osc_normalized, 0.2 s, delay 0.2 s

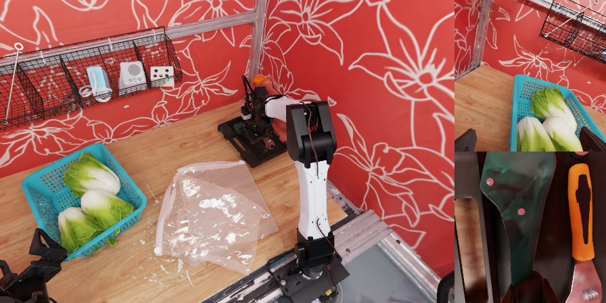R 470 -423 42, 32 -4 -95, 0 -100 5, 22. L 284 293 214, 99 15 -3, 15 -92 36, 94. Camera -88 2 742, 59 -32 -75, -47 -88 1

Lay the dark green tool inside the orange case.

[-0.007, 0.000, -0.043, 0.004, 0.012, 0.000, 1.00, 0.000, 0.000, 0.000, 0.000, 0.000, 0.000, -1.00]
